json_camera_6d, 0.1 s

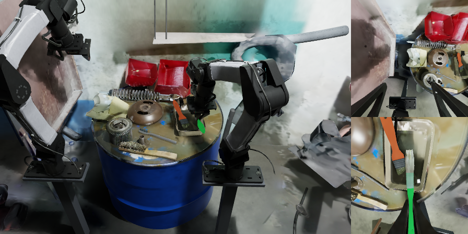R 87 1 1073, -10 62 77, 98 -8 19, 9. L -360 -216 992, 1 38 92, 100 1 -2, 92. Camera 790, 0 -77 -64
{"right": {"position": [0.087, 0.001, 1.073], "rotation": [-0.177, -0.778, 0.603, 0.979, -0.076, 0.190], "gripper": 0.009}, "left": {"position": [-0.360, -0.216, 0.992], "rotation": [0.021, -0.924, 0.383, 1.000, 0.015, -0.019], "gripper": 0.092}}

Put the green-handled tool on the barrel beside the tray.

{"right": {"position": [0.090, 0.012, 1.061], "rotation": [0.092, -0.790, 0.605, 0.994, 0.113, -0.004], "gripper": 0.000}, "left": {"position": [-0.360, -0.216, 0.992], "rotation": [0.021, -0.924, 0.382, 1.000, 0.015, -0.020], "gripper": 0.092}}
